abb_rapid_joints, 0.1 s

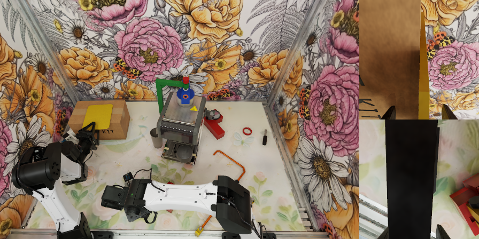R joints 81 112 93 -62 11 51, 98 94 114, 22 12 -97, 48 -88 0, 44. L joints 16 111 30 80 25 -90, 437 352 140, 99 -17 -1, 1 1 100, 49. Camera -124 -52 883, 64 1 -77, 1 -100 -1
T_ROB_R: MoveAbsJ [81.1,112.2,93.2,-61.9,11.3,50.6], vmax, fine, tool0;
T_ROB_R: g_MoveTo 43.8;
T_ROB_L: MoveAbsJ [15.9,111.3,29.9,79.8,25.3,-90.0], vmax, fine, tool0;
T_ROB_L: g_MoveTo 49.2;

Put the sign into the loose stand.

T_ROB_R: g_MoveTo 0.0;
T_ROB_L: MoveAbsJ [15.9,111.3,29.9,79.8,25.3,-89.9], vmax, fine, tool0;
T_ROB_L: g_MoveTo 9.2;
